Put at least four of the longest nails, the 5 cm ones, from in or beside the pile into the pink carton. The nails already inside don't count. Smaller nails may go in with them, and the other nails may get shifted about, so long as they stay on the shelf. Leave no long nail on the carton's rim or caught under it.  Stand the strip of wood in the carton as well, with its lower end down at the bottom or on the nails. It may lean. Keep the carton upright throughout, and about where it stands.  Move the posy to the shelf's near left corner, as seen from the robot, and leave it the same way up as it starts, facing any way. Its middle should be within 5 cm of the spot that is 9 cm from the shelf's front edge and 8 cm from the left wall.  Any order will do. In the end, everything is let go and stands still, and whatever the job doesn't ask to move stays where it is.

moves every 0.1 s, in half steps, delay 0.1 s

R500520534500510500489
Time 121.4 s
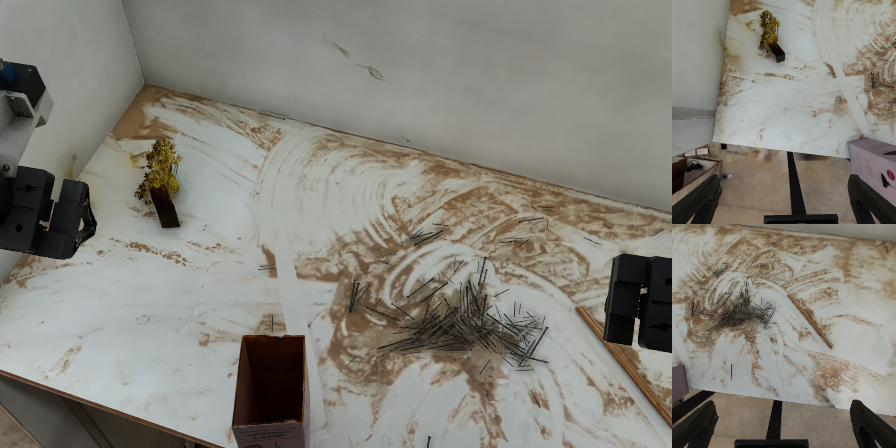C554 R568627320509588547598500481093 L434629346511589545598499478093

R501542565498518501489
R485574601489520505479
R474592621484520509484
R465598627480516510476
R460596625478514509484
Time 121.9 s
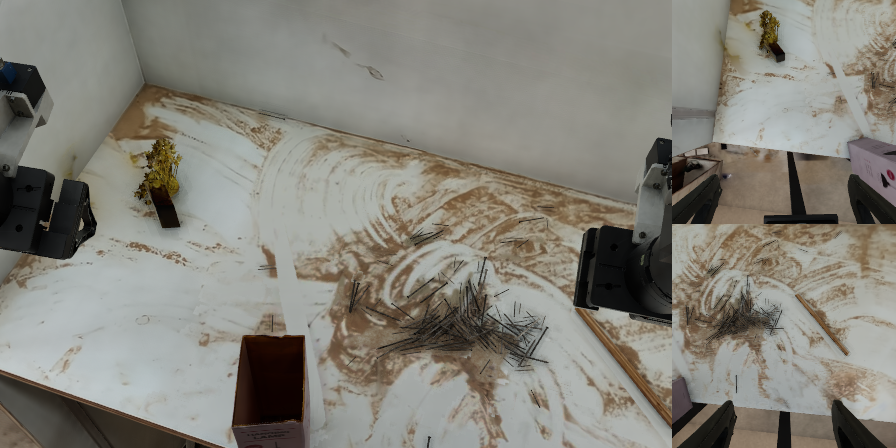C554 R563640333508593537597501477064 L434629346511589545598499478093

R462586622479514506476
R460578625483512505484
R460584617483512505476
R462594610481512506484
R467610598479512506488
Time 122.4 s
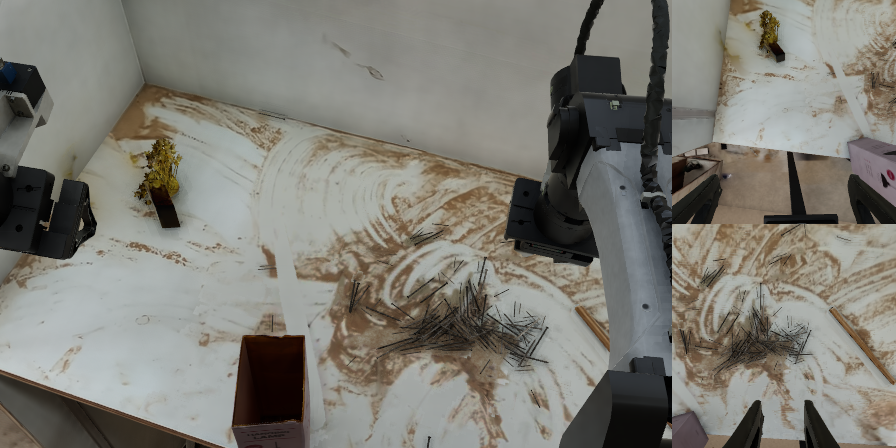C554 R555661358504598520596502473026 L434629346511589545598499478093

R470622586479510506500
R477636570478510504500
R480644558481508506500
R485630527482506503500
R489612505482504503500
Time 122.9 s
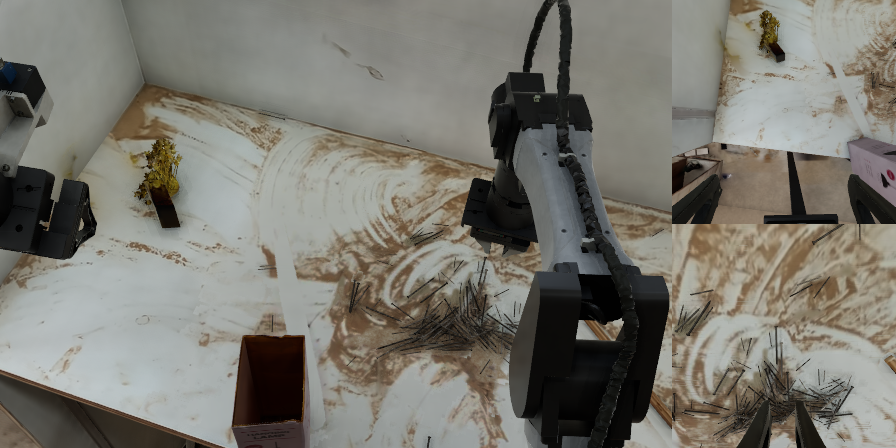C554 R551689375502600507595500469019 L434629346511589545598499478093

R491562497490502503500
R491530497
R490516495
R492510494
R492508494
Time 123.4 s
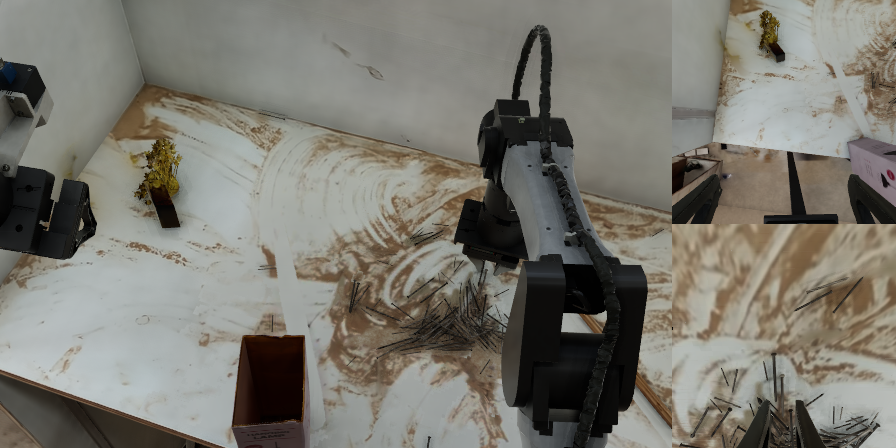C554 R551699376502600503595499468019 L434629346511589545598499478093

R491508492
R491508492
R494506494
R494506494
R496506495
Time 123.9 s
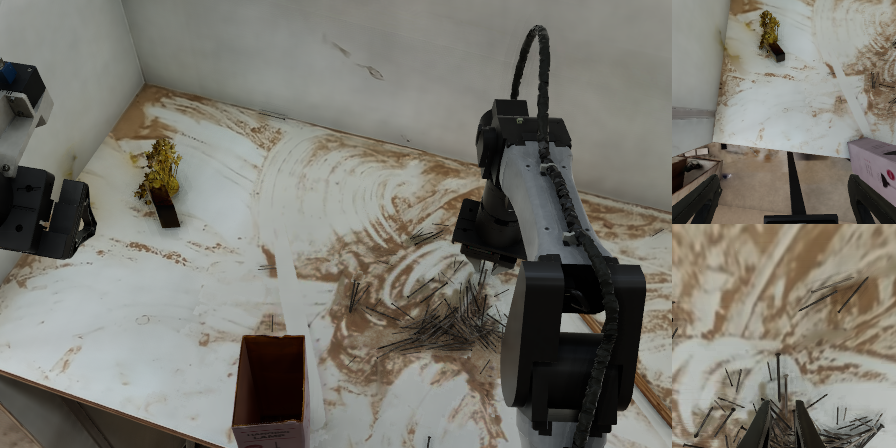C554 R550699376501600503595500468019 L434629346511589545598499478093

R501506496
R501506496
R501504496
hold
hold
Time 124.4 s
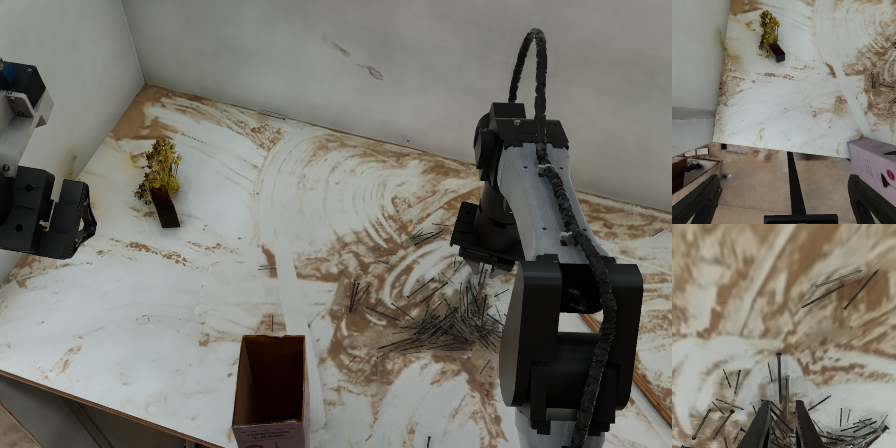C554 R550700375501600501595499467019 L434629346511589545598499478093

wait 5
R504502505502500499500
R505508511506498498500
R506512513508498498500
R507516515508496498500
R505512515508498498500
R505506517508498498500
R504508513506498498500
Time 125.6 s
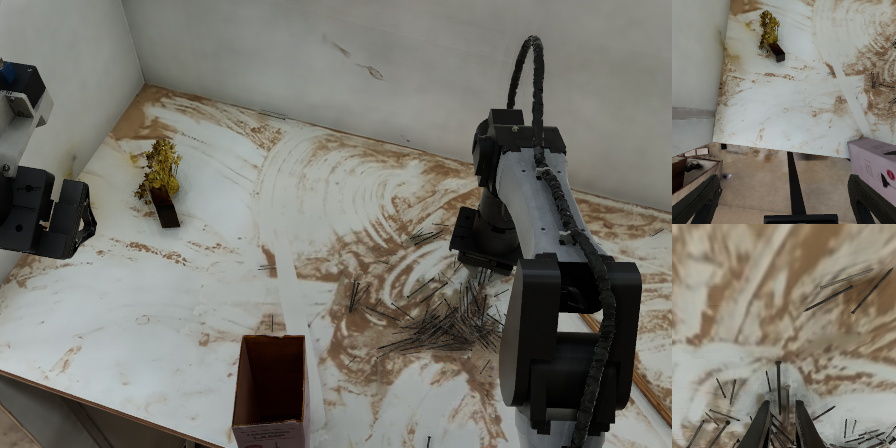C554 R550702375501600502595499467019 L434629346511589545598499478093

R505510509
R504512507
R504514505
R506514505
R505514503
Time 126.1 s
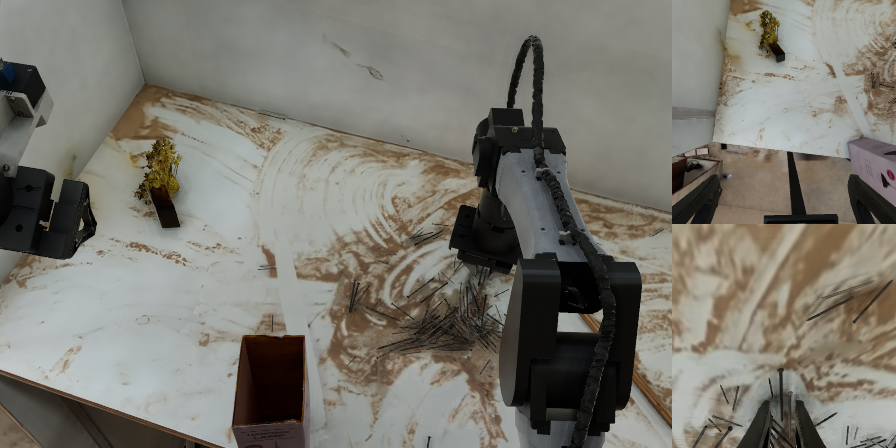C554 R550703376501600503595500467019 L434629346511589545598499478093

R505512503
R505510503
R506508505501498498495
R506508505501498498495
R506508505501498498492
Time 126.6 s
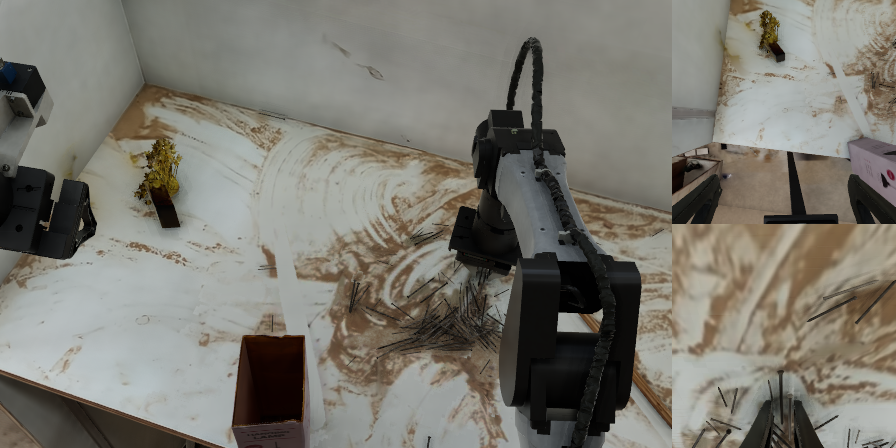C554 R550703376501600503595500467015 L434629346511589545598499478093

R505508503501498498493
R505508503501498498494
R504508501499498498495
R504508501499498498495
R504506499499500498495
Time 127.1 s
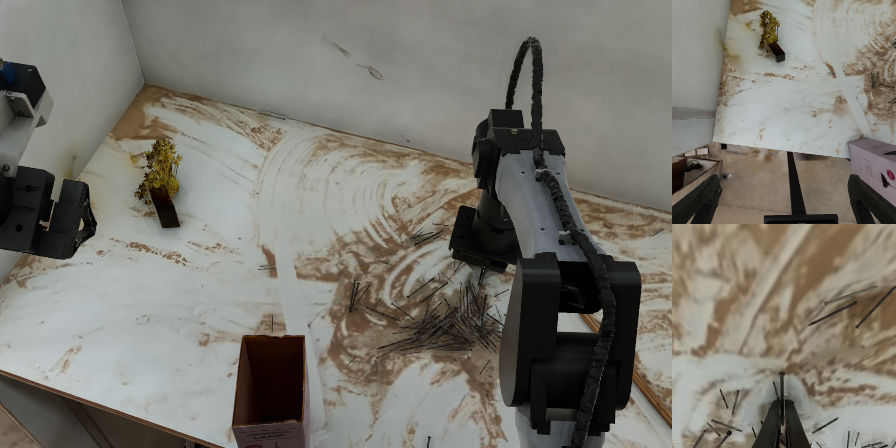C554 R550703377501600504595500469006 L434629346511589545598499478093

R504506499499500498505
R504506499
R504506499
R504506499
R504508499
R504508499
R504506499
R501480489496500501500
R498456480492500502500
R475408466499496504500
R452360458509494508500
R428324440516492510500
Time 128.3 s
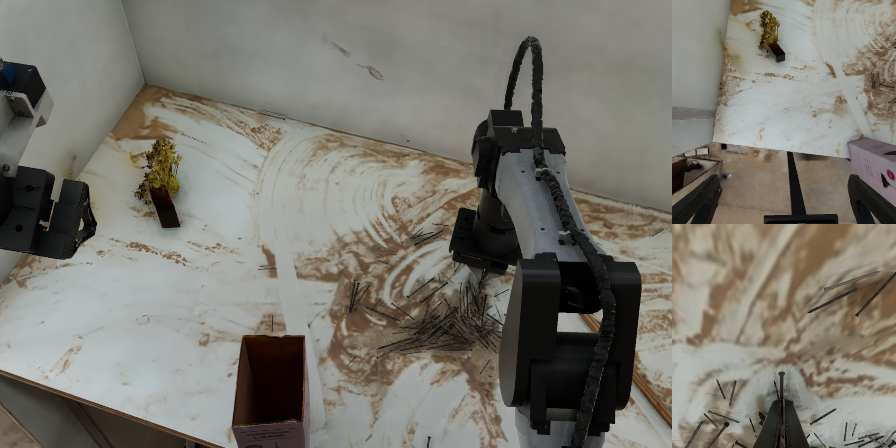C554 R550703375501600502595499469005 L434629346511589545598499478093

R406292430520490511500
R397292421522490512500
R397314408516492512500
R401340394510494512500
R404352391507496510500
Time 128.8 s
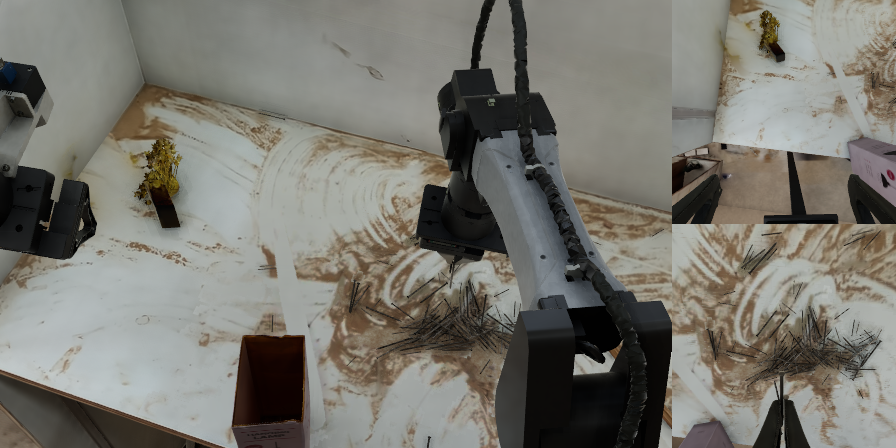C554 R533671362498599512598504479006 L434629346511589545598499478093

R405356387509498510500
R405354385512498511500
R405356385516500510500
R405358387517502509500
R396364391522502512500
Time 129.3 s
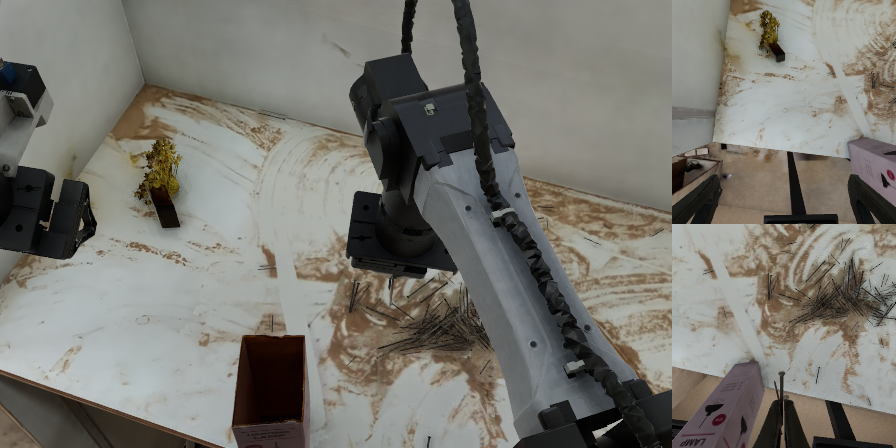C554 R512650344494598517599508488006 L434629346511589545598499478093

R388370394526502515500
R388422392513496517500
R388468394503490516500
R438522419487490506500
R478554448479494500500
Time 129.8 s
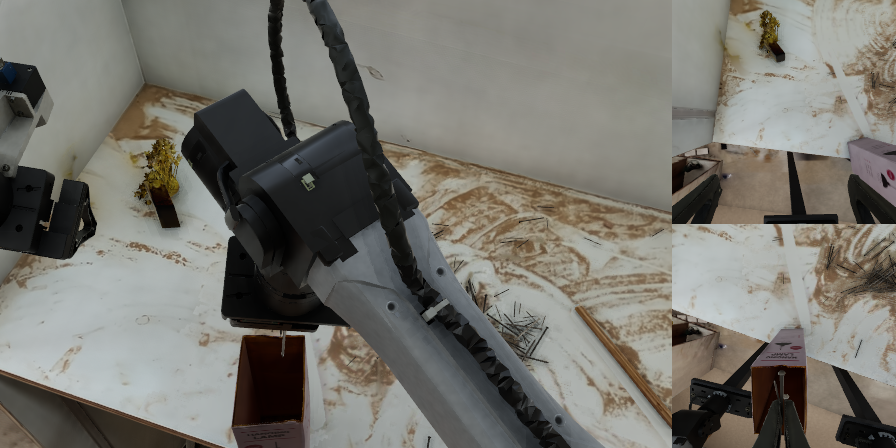C554 R487639325488597522599512500006 L434629346511589545598499478093

R501530477486500502500
R503498491496502507500
R497474497503502511500
R496472495503502511500
R500472492503502510500
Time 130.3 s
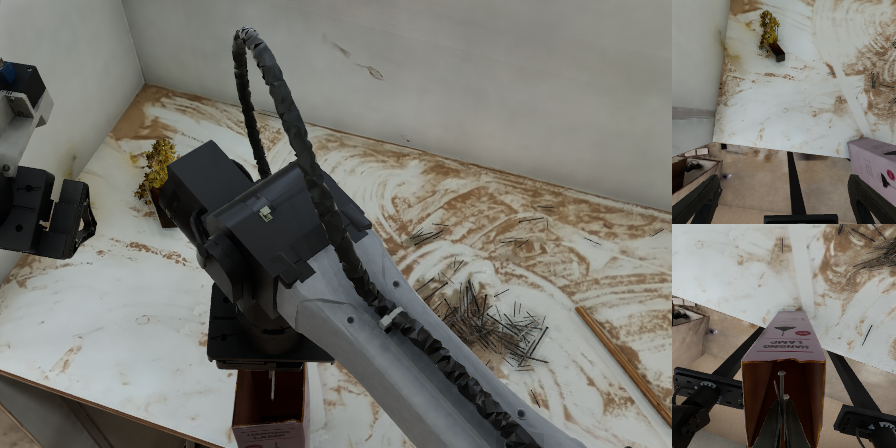C554 R486648321491599513600509501006 L434629346511589545598499478093

R500474492502502508500
R502474491504502507500
R502474493504500507500
R503476495504502505500
R503482497
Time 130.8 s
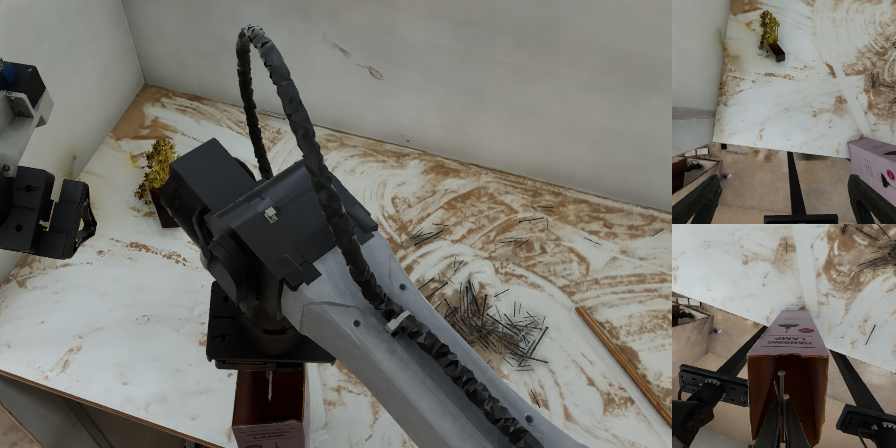C554 R485647320489598513599511501006 L434629346511589545598499478093

R502494499
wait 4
R501516496496500495500
R500528492491498492500
R500548492486498488500
R500566494482498482500
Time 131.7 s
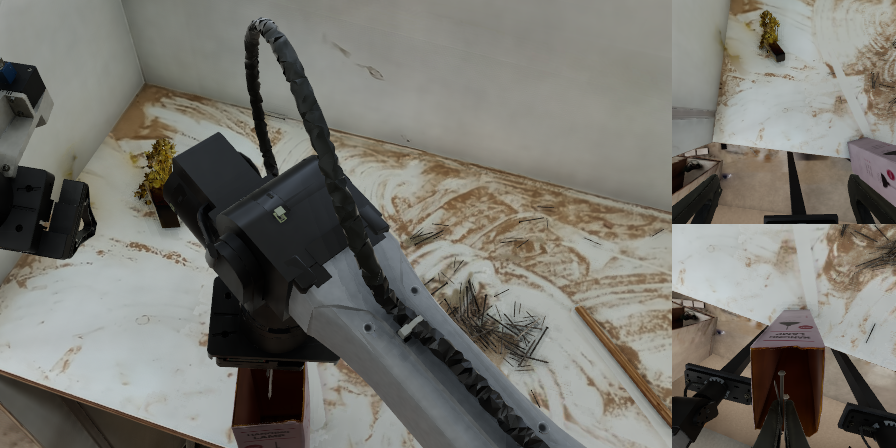C554 R486645320488598514599513500006 L434629346511589545598499478093

R499574496480498481500
R499578498478498482500
R499564498483498484500
R499552498486498488500
R499538496489498491500
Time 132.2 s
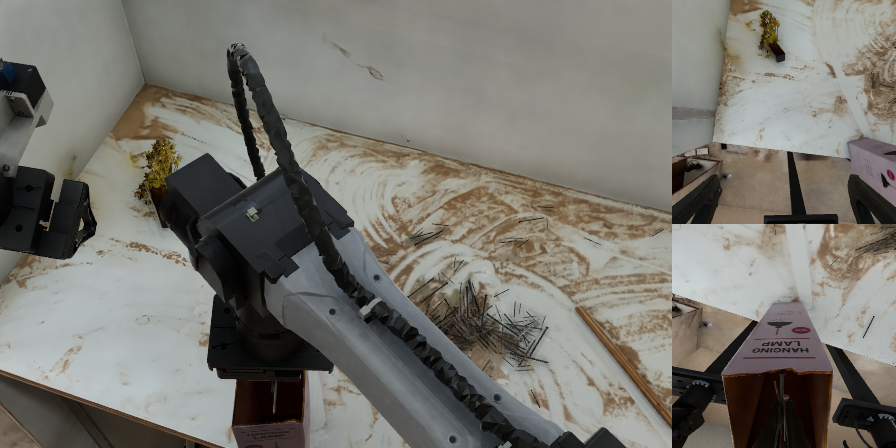C554 R486653319495600506600505499006 L434629346511589545598499478093

R499532498491498492500
R499530496491498492514
R498528499494498494508
R498528499494498494500
R498528499494498494500
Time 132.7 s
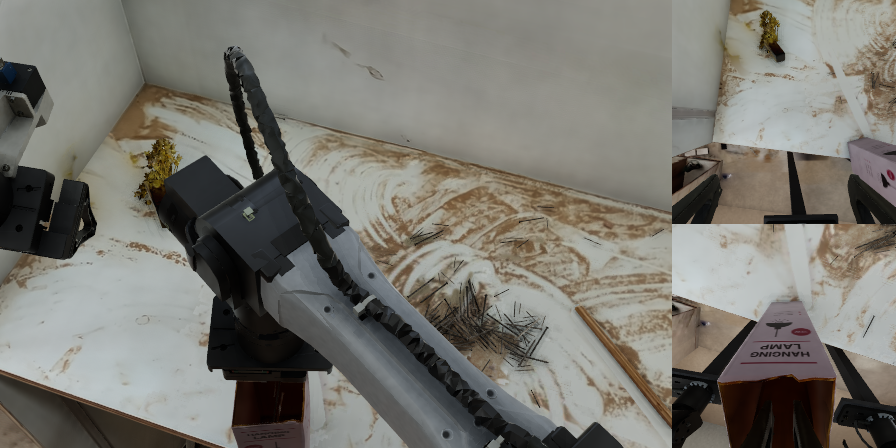C554 R486654319496600505600505499015 L434629346511589545598499478093

R499524498494498494500
R499514498
R499504498
hold
hold
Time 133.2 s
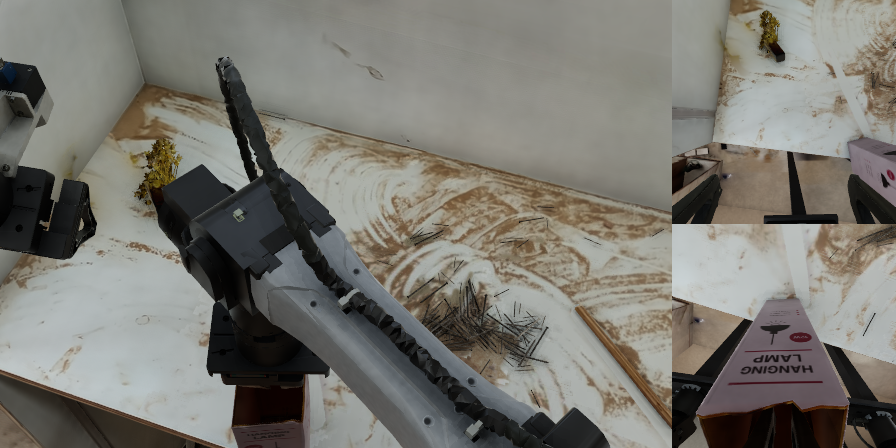C554 R486658319498600501600502499014 L434629346511589545598499478093

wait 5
R504468501508502506500
R506438500516504512500
R506400500527508519500
R507364502537512526500
R527368536535522527500
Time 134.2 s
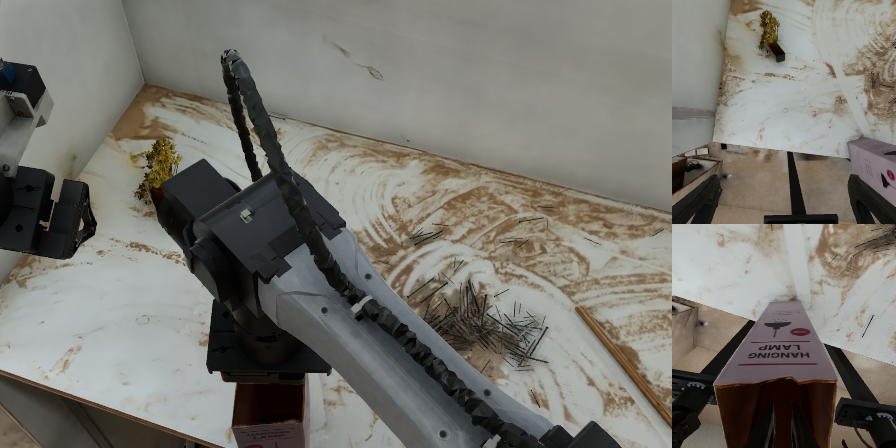C554 R486652319495600507600506499014 L434629346511589545598499478093

R552390568529530527500
R576466598510540518506
R588526618495544512506
R579574616486544508507
R569600617483542505500
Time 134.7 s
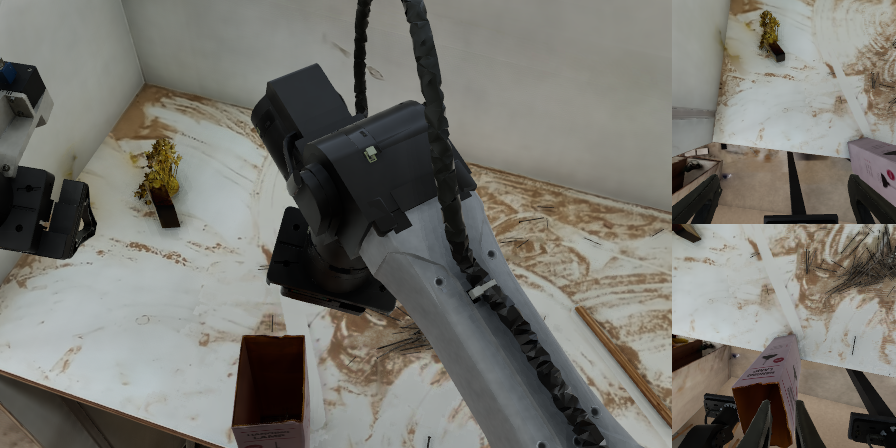C554 R499640334487597522596518478019 L434629346511589545598499478093

R567612609483544505506
R567614605485546505500
R569616598486548502505
R568620594485548500500
R568624588485550498500
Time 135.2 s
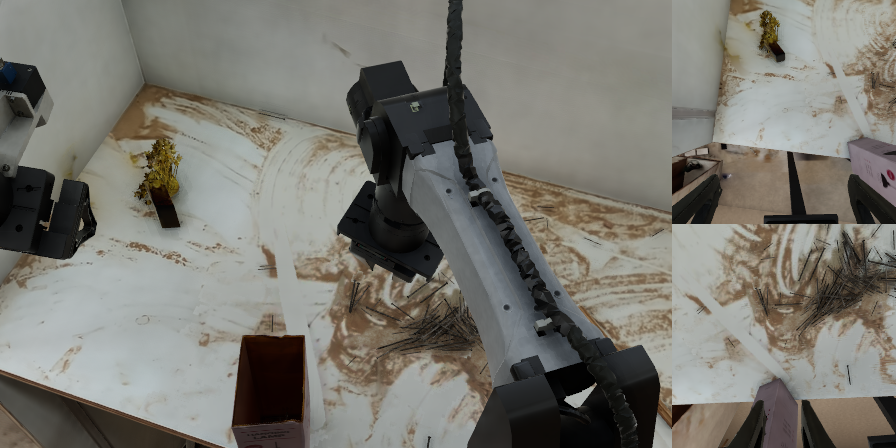C554 R515663353494599511586510449027 L434629346511589545598499478093

R568624588485550498500
R566620595491550497500
R563620598494548495500
R545610566494534495500
R530600531493522496500
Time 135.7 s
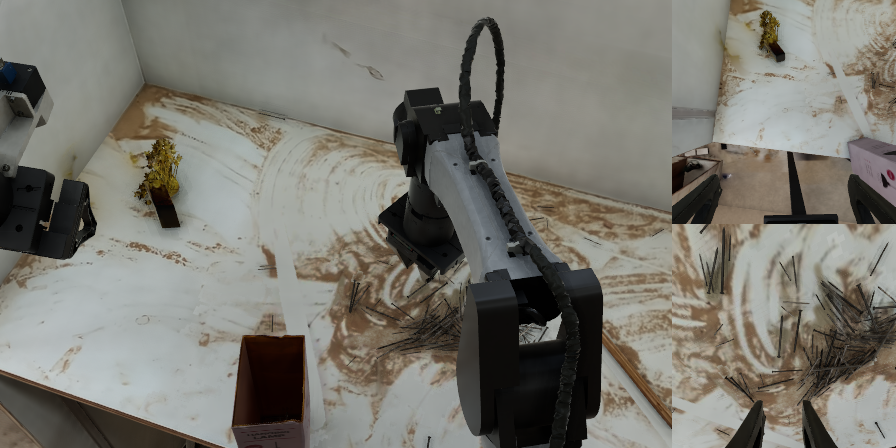C554 R527690369499600501568501427028 L434629346511589545598499478093

R517558507495512497500
R510528505499508498500
R506514506500506500500
R507512502
R506512500
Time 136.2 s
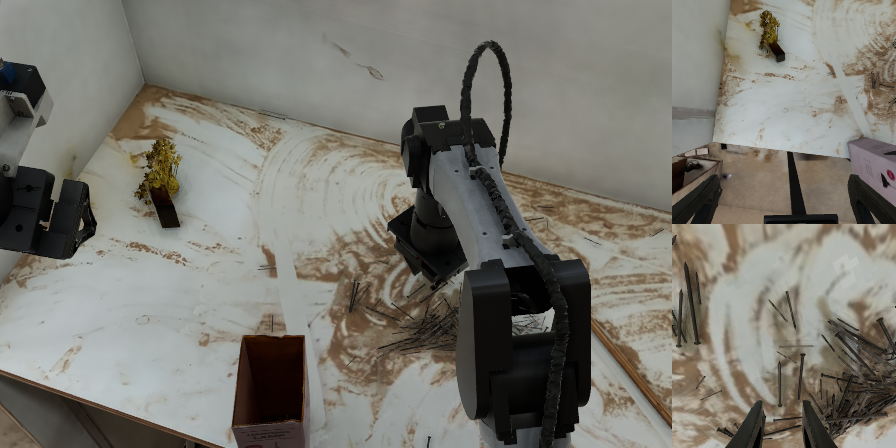C554 R530698372500600499564499423028 L434629346511589545598499478093

R506512498
R506512498
R504510499
R502506499
hold
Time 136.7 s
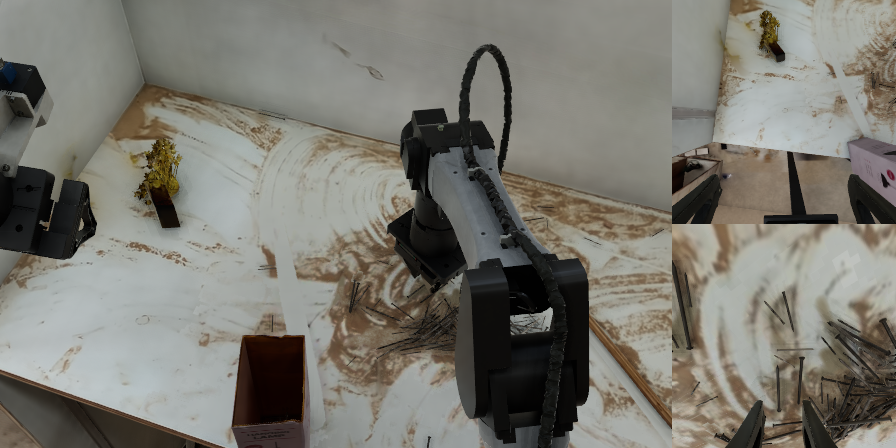C554 R530700371500600498563498422028 L434629346511589545598499478093

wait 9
R504502501
R510508499
R510512499
R510518499
R507518496
R503518497
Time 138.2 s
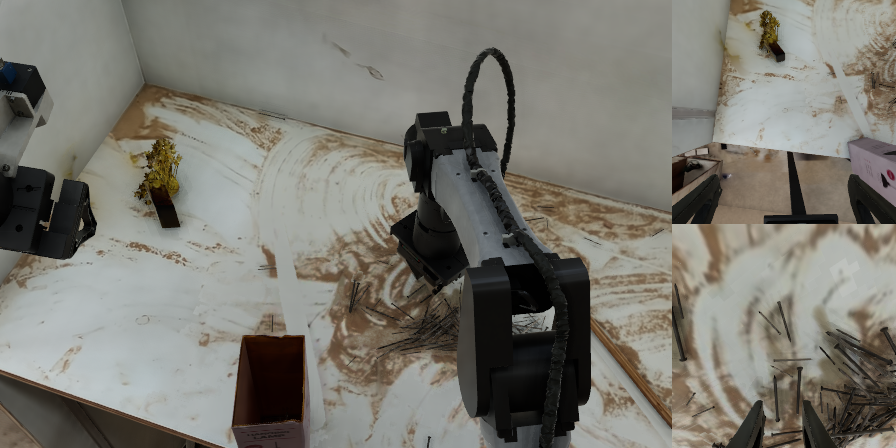C554 R531701372500600498562499421028 L434629346511589545598499478093

R501520496
R501518496
R500518494
R500518494
R500516494
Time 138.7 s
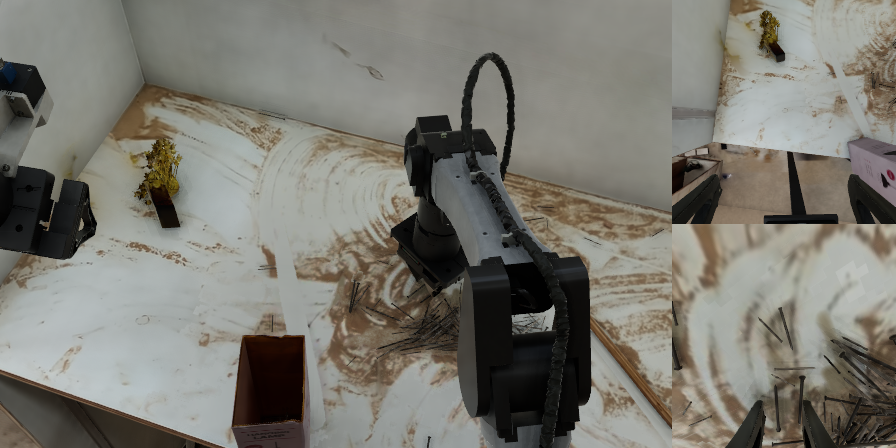C554 R531703372500600499562499421028 L434629346511589545598499478093

R500516494
R502516491
R502514491
R502512491498496499495
R500510492498496499495
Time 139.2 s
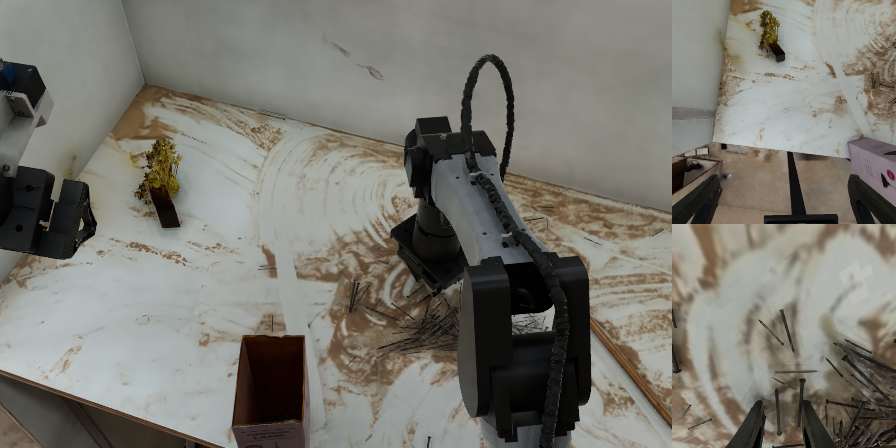C554 R531703372500600499562500421027 L434629346511589545598499478093

R502510491498496499490
R503510491496498499490
R503510491496498499490
R502510491496498499492
R502510491496498499493
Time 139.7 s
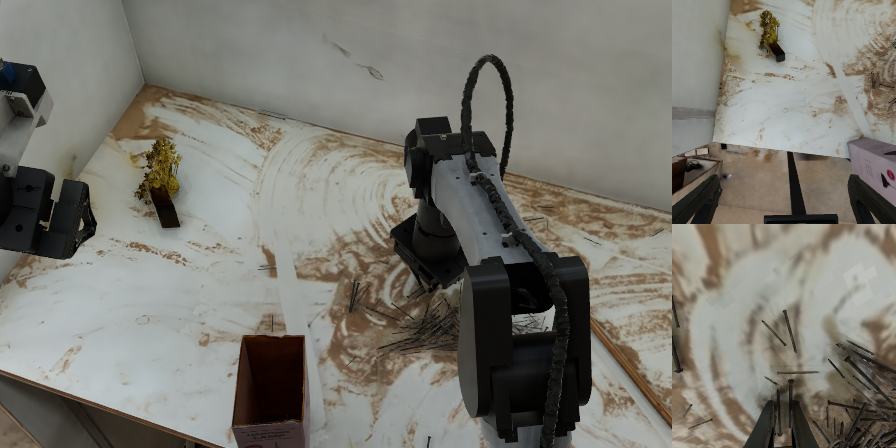C554 R531703372500600500563500422012 L434629346511589545598499478093

R502510491496498499495
R502510491496500499495
R502510491496500499495
R502510491
R502510491
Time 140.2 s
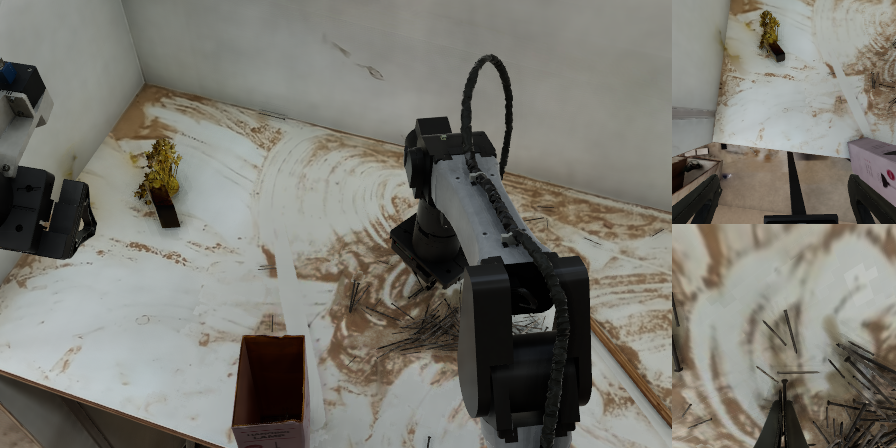C554 R531703372500600500563500422005 L434629346511589545598499478093

R502510491
R502510491496500499505
R502510491
R499484490496496501500
R497460489497490503500
R491404497515476508500
R486348508536462514500
R478296511554458519500
R476258516568458519500
R469254507574460517500
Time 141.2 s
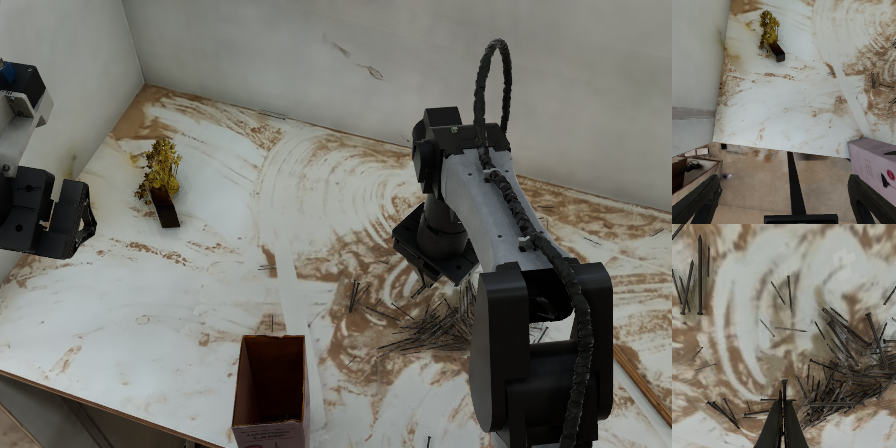C554 R530690369495600505575508434005 L434629346511589545598499478093

R462274493571462512500
R452306466561464509500
R446324445554466505500
R431348410535466498500
R423360385520466492500
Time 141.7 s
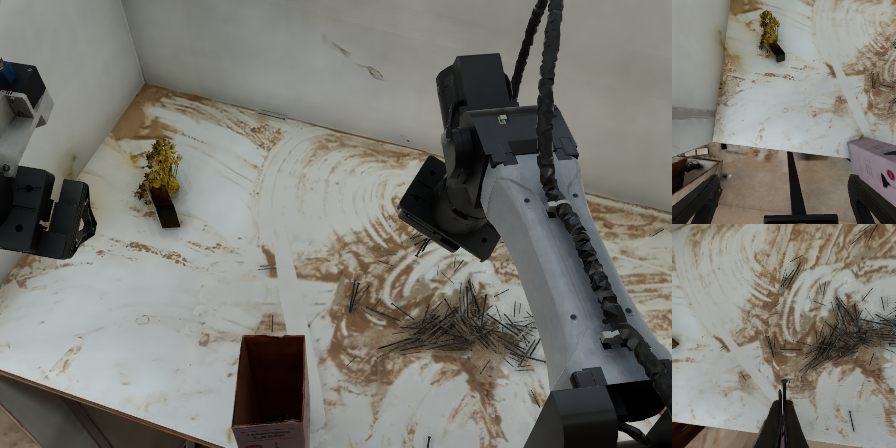C554 R525656361486593535585529456005 L434629346511589545598499478093

R420384366502468485500
R422406352487470479500
R413424363484468482500
R406436370485470484500
R400470382486468489500
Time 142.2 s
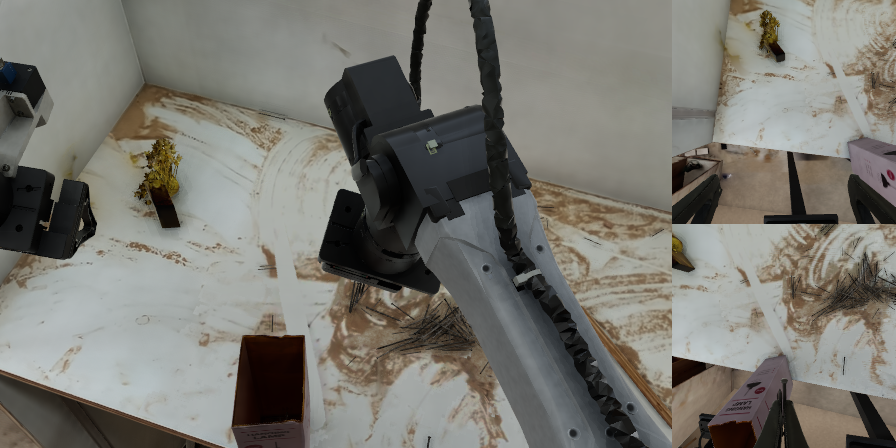C554 R508641340487595529595520478005 L434629346511589545598499478093

R391498395488466493500
R421530424486474494500
R450546451486482496500
R478532477493494498500
R487506498
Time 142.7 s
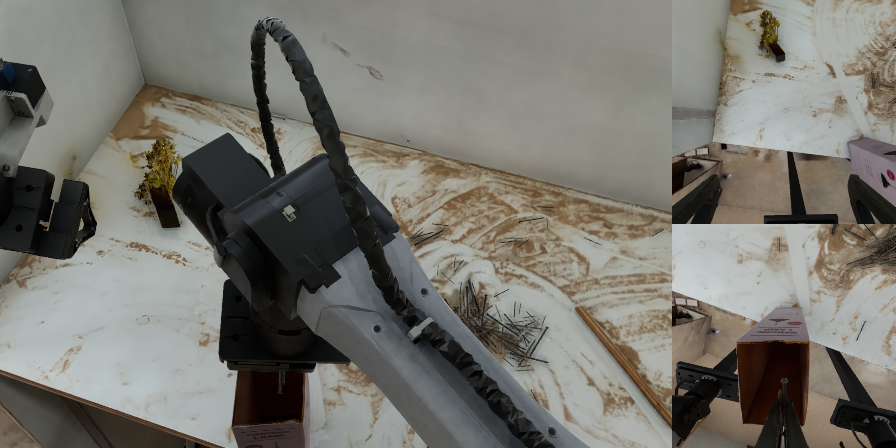C554 R489645318491599512600509501004 L434629346511589545598499478093

R485482507507502510500
R486478508507502510500
R487478506507502510500
R487478506507502510500
R489478505507502510500
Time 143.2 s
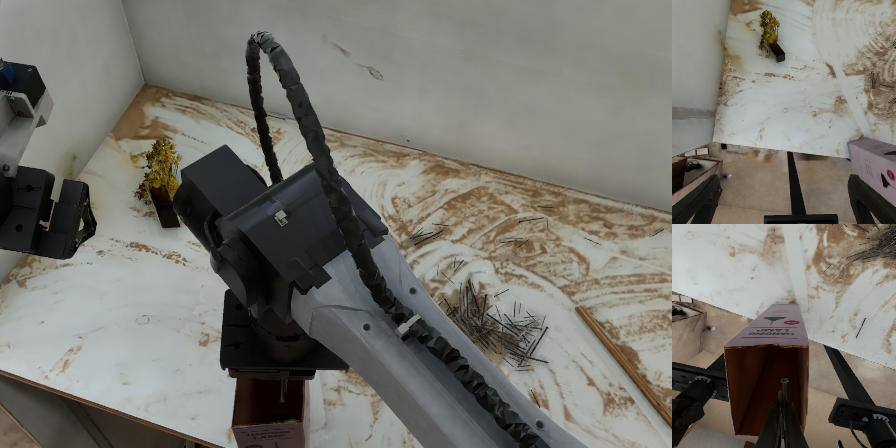C554 R489647318492599511600508501004 L434629346511589545598499478093

R490478503507500508500
R494480502506500506500
R496482499504500505500
R499488496
R501492496
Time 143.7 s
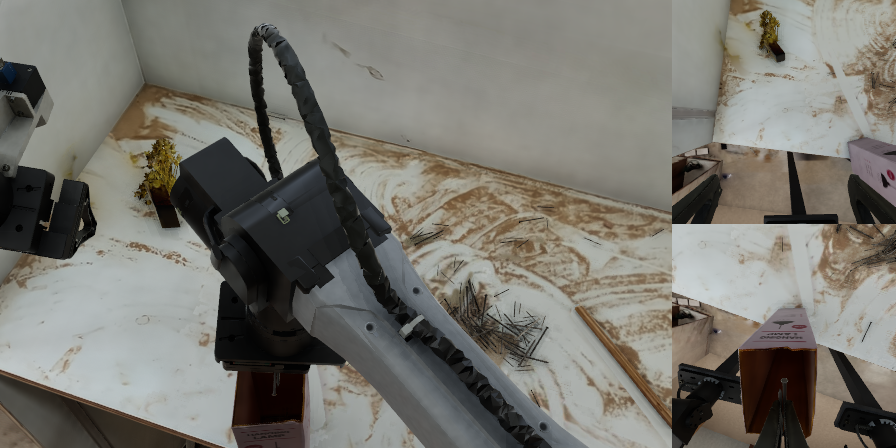C554 R487646320489598513599511500004 L434629346511589545598499478093

R503494495
R503498495
hold
hold
R502504499
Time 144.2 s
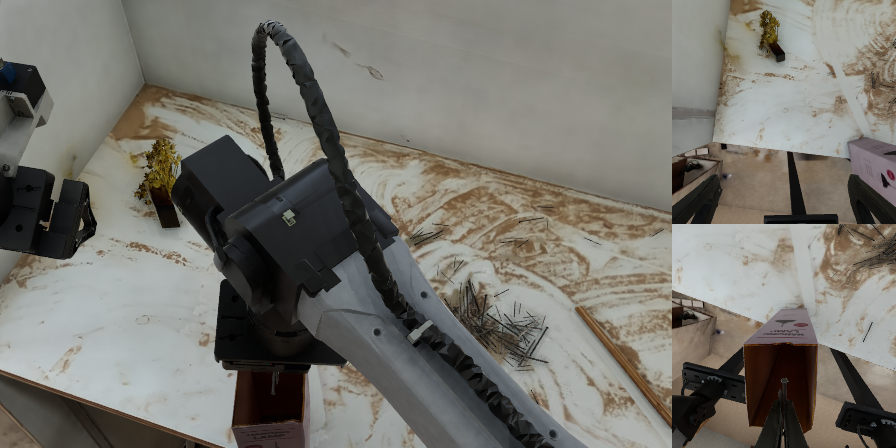C554 R487644319487598514599513500005 L434629346511589545598499478093

R502504499
R502504499
R502504499
R502504499
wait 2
R494516495496500495500
R488528493491500492500
R489548493488500487500
R493566498483500484500
R499574502480502483500
R499572504482502482500
R499556504486502488500
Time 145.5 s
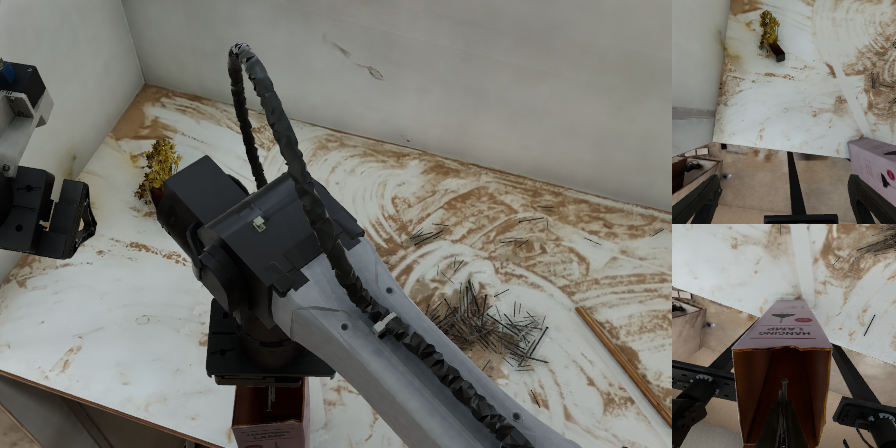C554 R486651317493600507600507501005 L434629346511589545598499478093

R499542504488502489500
R499532504491500492500
R499526504494500494500
R498520507497502497514
R498516507497502497509
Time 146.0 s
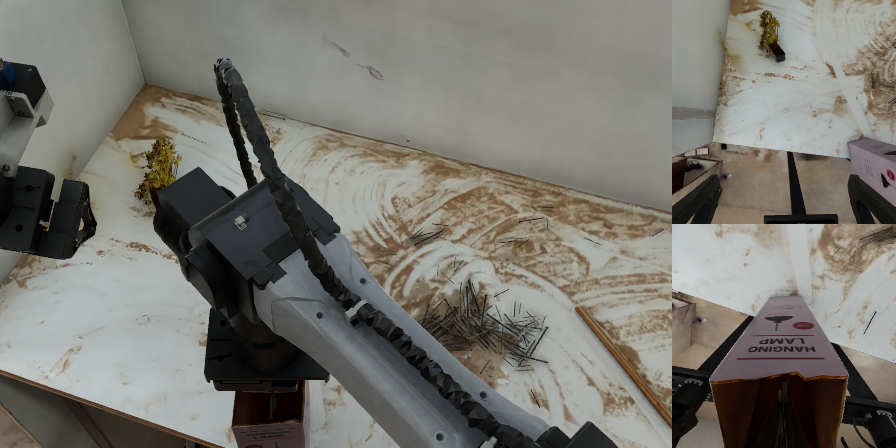C554 R486655317497600503600503501006 L434629346511589545598499478093

R499516504
R499516504
R499514504
R499510504
R501504504
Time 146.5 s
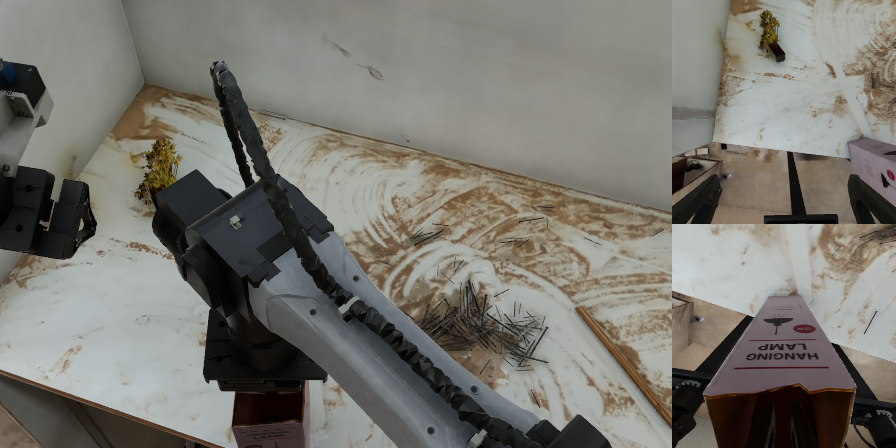C554 R486657318498600502600502501014 L434629346511589545598499478093

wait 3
R504470499510498505500
R506440498516498510500
R511404501529490514500
R516368504541482517500
R556374521539470513500
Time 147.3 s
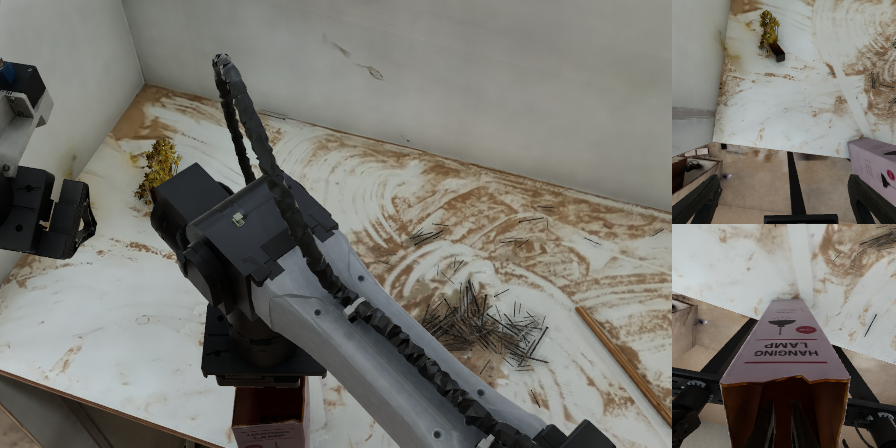C554 R485653319495600507600505501014 L434629346511589545598499478093

R593398539535460504500
R628458555517460495505
R641498566505462490505
R634530564497462489506
R628546557492462488500
